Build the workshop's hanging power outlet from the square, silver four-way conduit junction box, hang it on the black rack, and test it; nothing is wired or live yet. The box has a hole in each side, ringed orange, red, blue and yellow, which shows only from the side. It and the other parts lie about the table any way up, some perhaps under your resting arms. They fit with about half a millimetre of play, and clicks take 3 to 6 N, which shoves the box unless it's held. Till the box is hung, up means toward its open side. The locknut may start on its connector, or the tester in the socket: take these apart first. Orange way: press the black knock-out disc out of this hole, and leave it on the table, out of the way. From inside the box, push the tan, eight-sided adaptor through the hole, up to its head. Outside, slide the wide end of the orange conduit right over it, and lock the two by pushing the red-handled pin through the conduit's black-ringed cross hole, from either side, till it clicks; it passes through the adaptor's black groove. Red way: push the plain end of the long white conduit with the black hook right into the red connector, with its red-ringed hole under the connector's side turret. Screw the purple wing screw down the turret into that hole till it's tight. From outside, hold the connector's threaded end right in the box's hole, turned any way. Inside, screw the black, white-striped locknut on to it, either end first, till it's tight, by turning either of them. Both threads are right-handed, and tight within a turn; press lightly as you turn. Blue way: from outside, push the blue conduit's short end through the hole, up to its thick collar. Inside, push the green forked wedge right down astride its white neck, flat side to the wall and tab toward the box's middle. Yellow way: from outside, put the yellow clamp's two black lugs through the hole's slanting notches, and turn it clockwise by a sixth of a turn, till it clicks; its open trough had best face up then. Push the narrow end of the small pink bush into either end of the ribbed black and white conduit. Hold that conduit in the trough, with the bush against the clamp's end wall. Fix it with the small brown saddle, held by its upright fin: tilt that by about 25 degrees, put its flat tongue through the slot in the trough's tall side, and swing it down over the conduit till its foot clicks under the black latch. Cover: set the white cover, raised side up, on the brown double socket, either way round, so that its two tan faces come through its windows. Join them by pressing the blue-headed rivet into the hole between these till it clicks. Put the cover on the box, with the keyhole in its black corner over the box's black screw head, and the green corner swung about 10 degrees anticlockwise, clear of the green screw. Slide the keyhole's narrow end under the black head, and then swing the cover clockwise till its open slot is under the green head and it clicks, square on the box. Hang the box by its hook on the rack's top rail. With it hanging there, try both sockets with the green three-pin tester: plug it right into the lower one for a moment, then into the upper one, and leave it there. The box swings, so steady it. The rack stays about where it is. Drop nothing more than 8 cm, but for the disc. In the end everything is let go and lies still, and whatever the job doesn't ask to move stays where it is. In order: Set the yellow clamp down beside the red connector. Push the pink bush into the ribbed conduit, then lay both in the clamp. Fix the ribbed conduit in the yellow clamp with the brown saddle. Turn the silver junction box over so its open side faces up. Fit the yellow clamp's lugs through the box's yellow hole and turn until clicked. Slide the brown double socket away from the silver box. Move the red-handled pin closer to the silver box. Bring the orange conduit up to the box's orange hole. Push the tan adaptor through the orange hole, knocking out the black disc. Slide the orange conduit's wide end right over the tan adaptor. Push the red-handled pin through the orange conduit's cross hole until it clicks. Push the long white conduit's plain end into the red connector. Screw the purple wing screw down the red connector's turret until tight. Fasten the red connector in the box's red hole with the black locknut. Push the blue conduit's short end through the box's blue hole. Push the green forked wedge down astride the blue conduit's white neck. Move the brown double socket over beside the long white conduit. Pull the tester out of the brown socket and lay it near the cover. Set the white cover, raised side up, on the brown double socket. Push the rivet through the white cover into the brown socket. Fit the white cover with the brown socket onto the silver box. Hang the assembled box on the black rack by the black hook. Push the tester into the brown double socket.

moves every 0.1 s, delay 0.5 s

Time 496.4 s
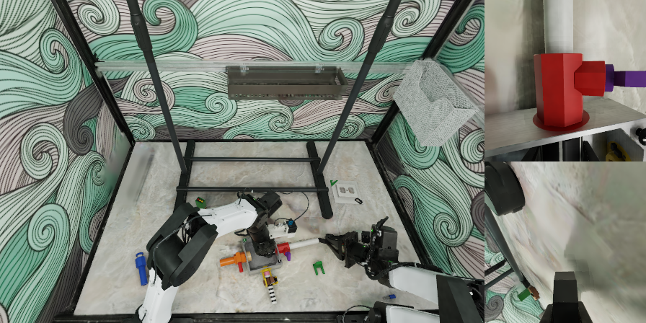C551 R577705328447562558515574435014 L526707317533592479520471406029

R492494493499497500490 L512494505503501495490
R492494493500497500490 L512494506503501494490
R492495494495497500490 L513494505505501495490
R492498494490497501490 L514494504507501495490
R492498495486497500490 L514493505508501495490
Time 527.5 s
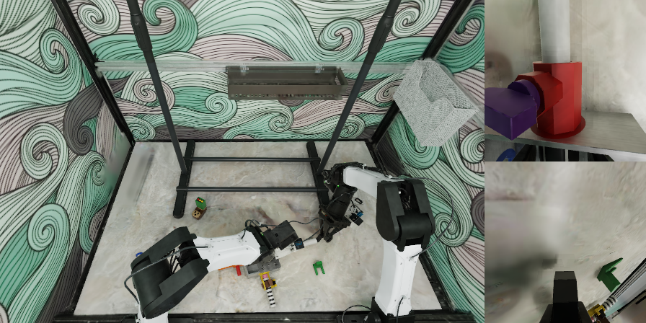C551 R574704329475582449522453414014 L526707316519595525524520405040

L497500503488498496500
L497500501483499495500
L497501501481500495500
L496505496479501497500
L496507494478502497500
L496507493478503497500
L496506493478503497500
L496506492478503497500
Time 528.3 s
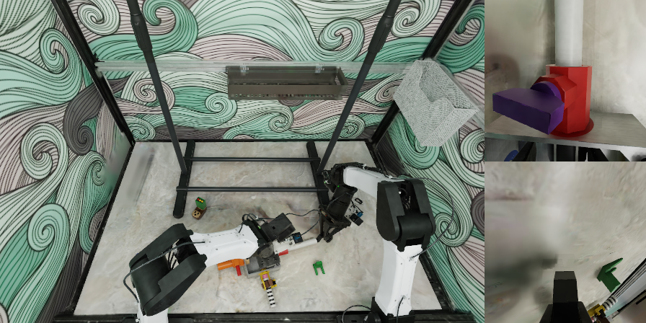C551 R574704329475582449522453414014 L526706317523595519526513404040

L495506492477503497500
L495506492483503498500
L495505491488502499500
L495505492493502500500
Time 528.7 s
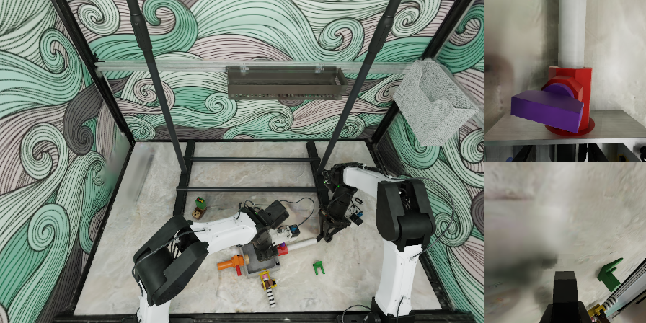C551 R574704329475582449522453414014 L526705317529596500527491404040

L496505494494502500500
L495505494495501501500
L495505495495501501500
L495505496496501501500
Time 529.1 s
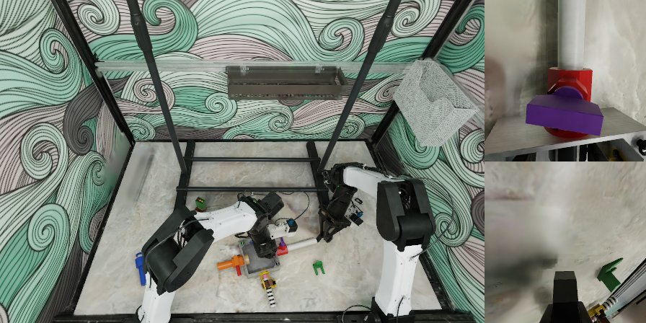C551 R574704329475582449522453414014 L527706317533593484526475407040

L496504497497501501500
L498502498
hold
hold
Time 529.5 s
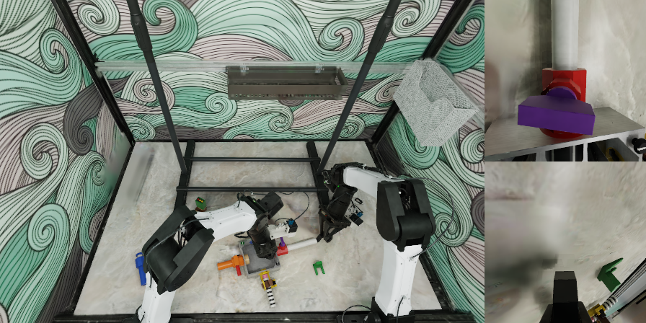C551 R574704329475582449522453414014 L527706317533593482525473407040

hold
hold
L503500500
L505500498500501500500
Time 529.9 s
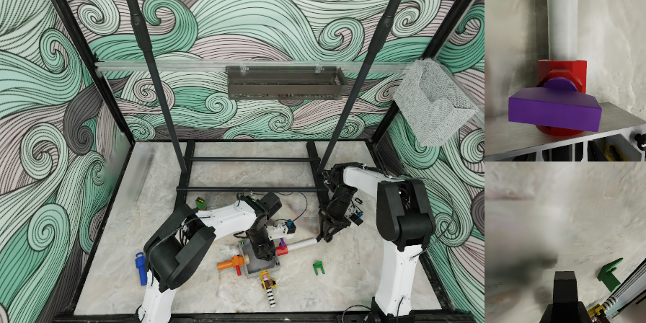C551 R574704329475582449522453414014 L525707316532592479524470408040

L504500498500501500460
L502501498500501500460
L501502499500501501472
L501501499501501500472
L501501499501501500472
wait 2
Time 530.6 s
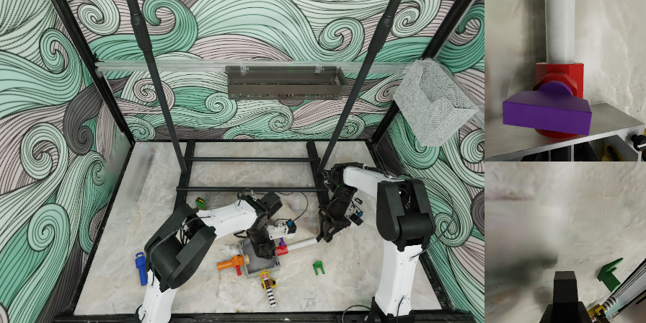C551 R574704329475582449522453414014 L526707316532592478524470408029

hold
hold
hold
hold
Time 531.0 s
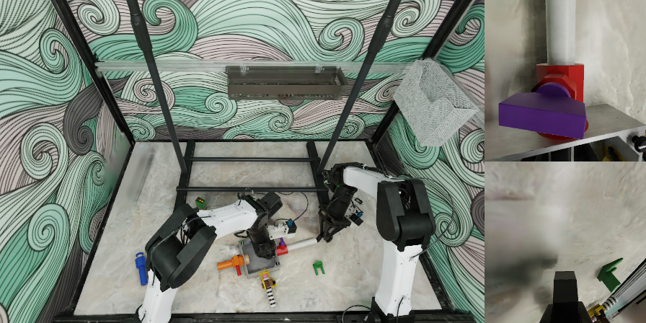C551 R574704329475582449522453414014 L526707316532592478523470408029

L500501498
L499501498
L499501498
L499501498
L499501498
L499501498
L501501499503500501490
L502500500507500501490
L502500500511499502490
L502500500513499502490
L502500501513498503490
L502500502513498503490
L501500502513497503490
L501500502513497502490
L501500502514498502490
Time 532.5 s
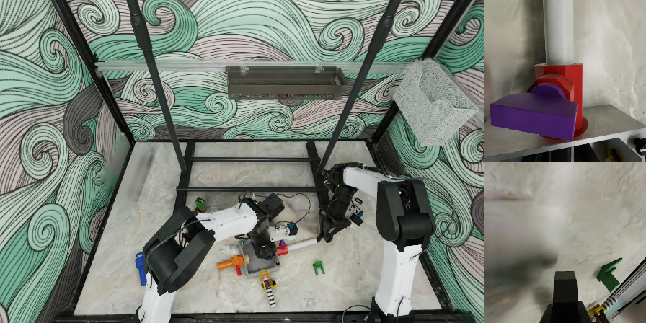C551 R575704328475582448522453415014 L526707316530594485522477405029

L501500502514498502490
L501500502514498502490
L501500502513498502490
L501500502513499502490
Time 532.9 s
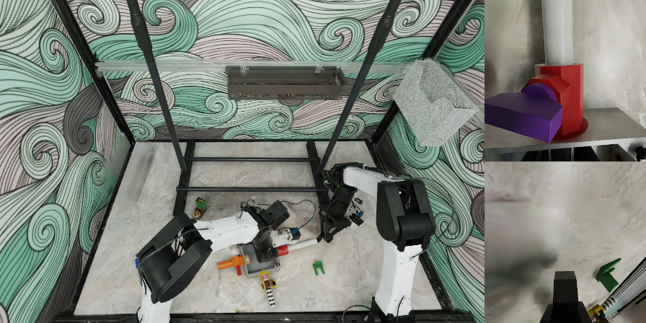C551 R575704328476582448522453415014 L526707316527596498523492403029

L501500503513499502490
L501500503510499501490
L501500502506499500490
L501500502503499500490
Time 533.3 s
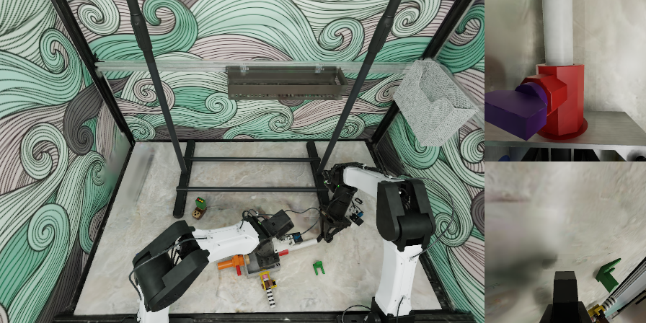C551 R575704328476582448522453415014 L526707316523596512524507403029

L501500502
L501500502
L501500502
L501500502
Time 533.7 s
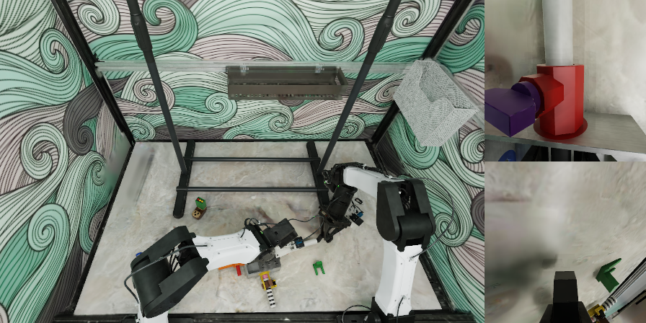C551 R575704328475582448522453415014 L526707316521595523524517405029

L501500502
hold
hold
R500500501498500500490 L501500501502500499490
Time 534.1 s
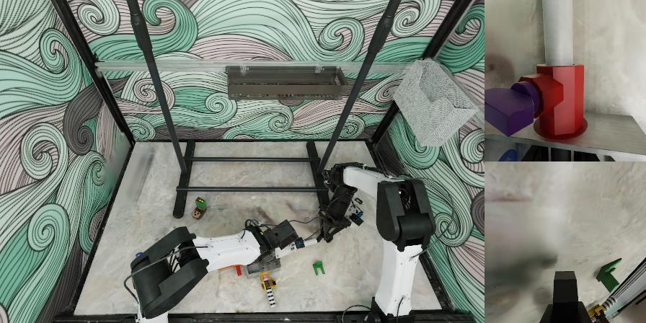C551 R575704328475582448522453415014 L526707316520595525524520405029

R500500501497500500490 L501499501504500500490
R500500501495500499490 L501499501505500500490
R500501500493500499490 L501499501505500500490
R500501499491500499490 L501499500505500501490
R500501498491501498490 L501499500505501501490
R500501497493501499490 L501499500504501501490
R500501497494501499490
R500501496495501499490
R500501496495501499490
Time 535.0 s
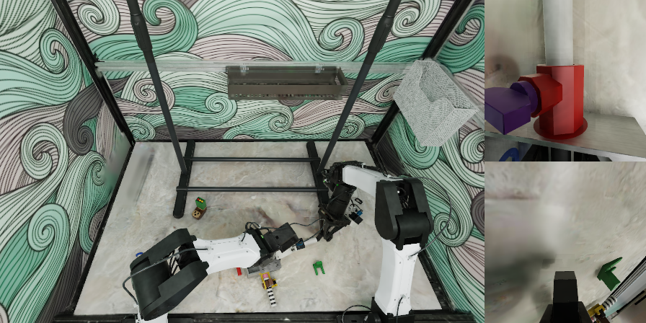C551 R575704329476581447522452415014 L526707316519593530525525406029

R500500496496501499490
R500500496496501499490
R500500496497501499490
R500500496
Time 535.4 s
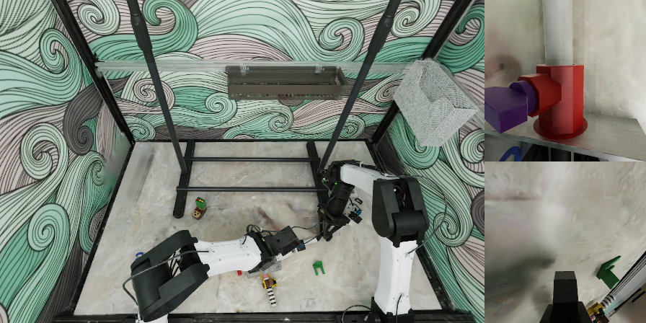C551 R574704330477580445522449417014 L526707316518593533525528407029

R500500497
R500500497
R500500497
R500500497
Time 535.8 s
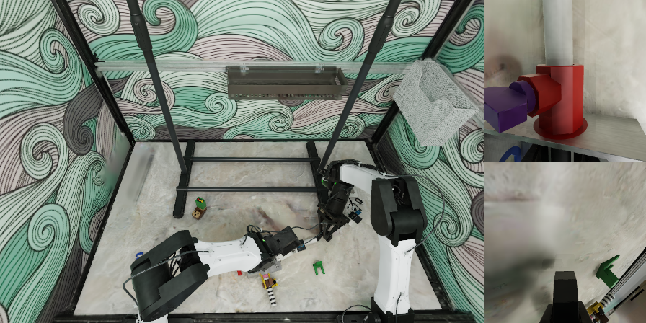C551 R574704330477579443522447418014 L526707316518592534525529408029

R500501498
R500501498
hold
hold
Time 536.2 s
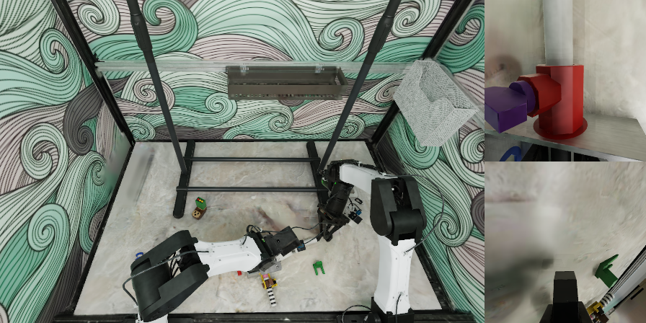C551 R575704329477579443521447418014 L526707316518592534525529408029

hold
L500499499
R500500500 L498499499
L498499500500499500514
L499499500500499500514
L499499500500499500512
R499501503 L498501499498498500500
R499500503 L498501498498497500500
R499500503 L498501498498496500500
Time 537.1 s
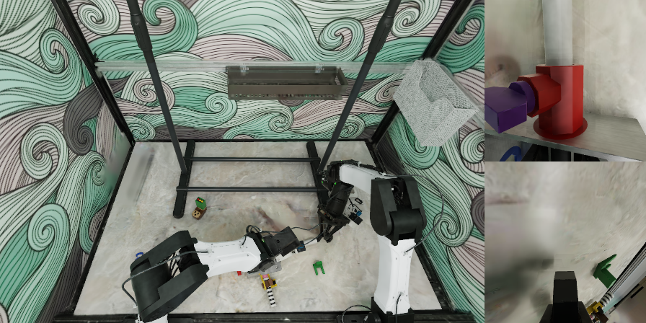C551 R575704329477578442520445419014 L526707316518592533524529407029

R499500503 L498501498498497500500
R499501503 L498501498498497500500
R500500503 L498501499
R500500503 L498501499
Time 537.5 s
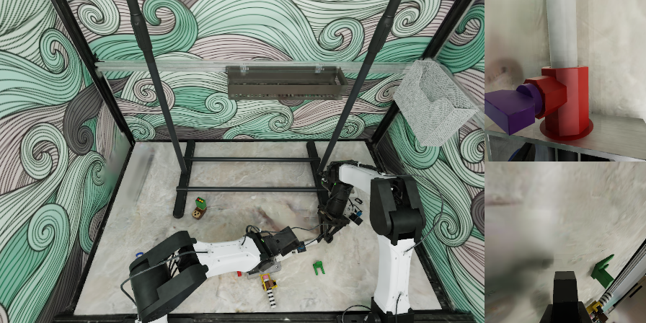C551 R575704328477577441520444420014 L527706317519592535521531407041

R500500503 L498502501493499499506
R500500503 L497502503488499497506
R500500503 L498502502483500496500
R500500503 L500502502482501496500
R500500502 L501501504483501496500
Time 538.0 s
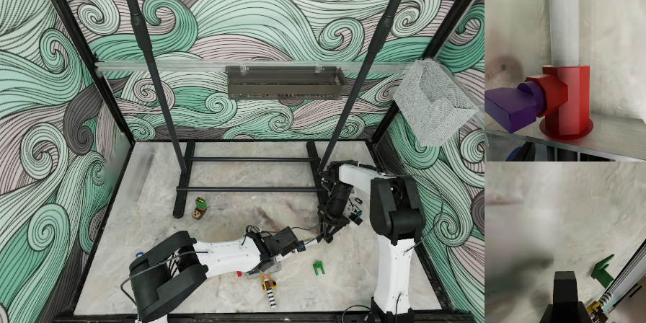C551 R575704328477577441520444420014 L526706316519592534524530407041

L499502506483501496500
L497503505483501497500
L497503505483502497500
L498503504483502497500
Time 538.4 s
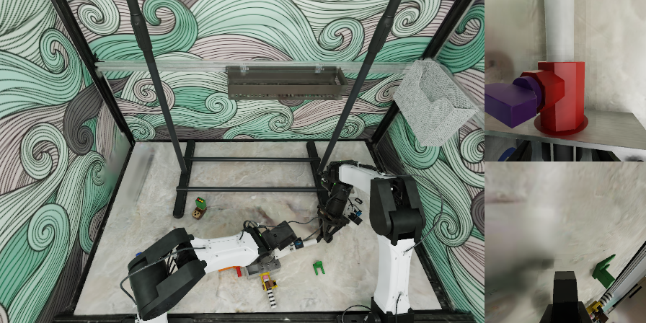C551 R574704328477578441521445419014 L526706315522595523526517405047

L498503504483502497500
L497503504483502497500
L497503504483502497500
L496503504488502498500
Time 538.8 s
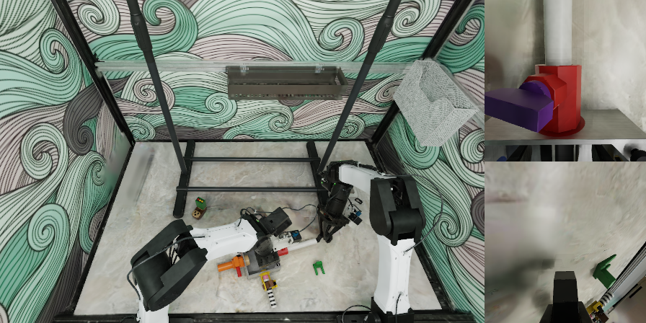C551 R574704329477578441521445419014 L526706315527596504527497404047

L496503503494502499500
L496503503
L497503505
L496503507
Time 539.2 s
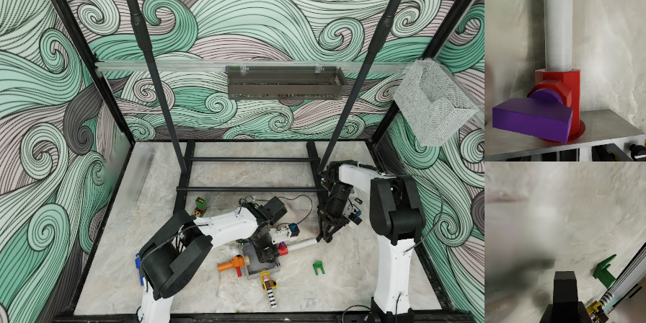C551 R574704329477578441521445419014 L527706315532594487526478406047

L496503507
L497503507
L497503507
L499502505
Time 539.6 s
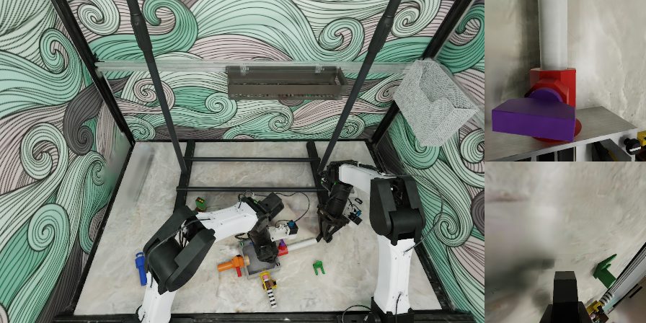C551 R574704329477578441521445419014 L527706314533592479525470408047

L499501503
hold
hold
hold
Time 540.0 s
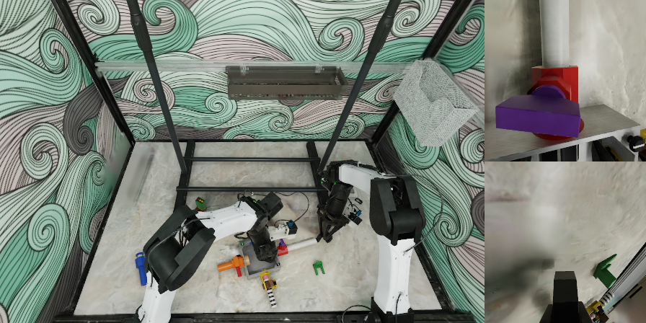C551 R574704329477578441521445419014 L527706315533592479524470408047

L499500499500499501491
L499499496500499501491
L499499495500499501460
L499499495499499501462
L498499498500499501471
L498499499501499501471
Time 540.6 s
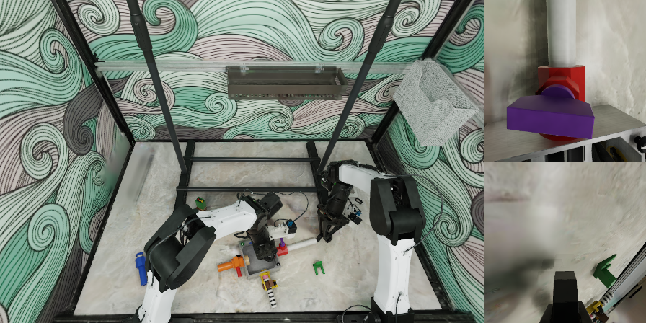C551 R574704329477578441521445419014 L526707316533592479524470407045

L498500498501499501472
L499500498
L498500499
L498500499
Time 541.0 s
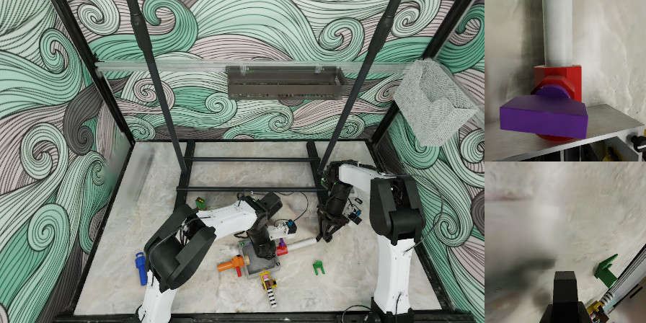C551 R574704329477578442521446419014 L526707316533592478524470408030

L498500498
L498499499
L499499498
L499500498
L499500498
L499500499
L499500498
L499500498
L499500498
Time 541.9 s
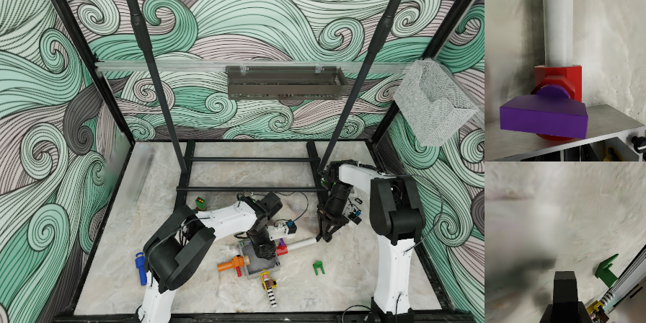C551 R574704329477578442521446419014 L526707316533592480524471407030

hold
L499500499
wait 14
L499500499502500501490
L499500499505500502490
L499500499508500503490
L499500500511500503490
L499501500512499503490
L500501501512499503490
L500501501512499503490
L501501502512499503490
